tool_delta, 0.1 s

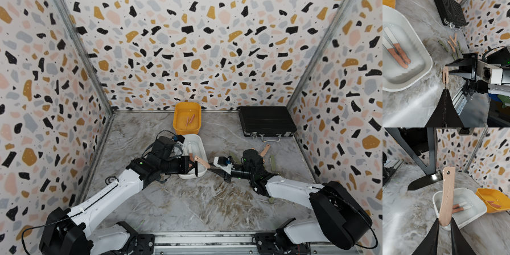R 94 725 391, -90 30 31, 24 -23 94, 21. L 14 669 369, 74 59 33, 68 -66 -33, 1. Camera 871, 1 76 65, 100 -1 0

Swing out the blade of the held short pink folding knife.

R490483502521500457479 L453491488500462502499
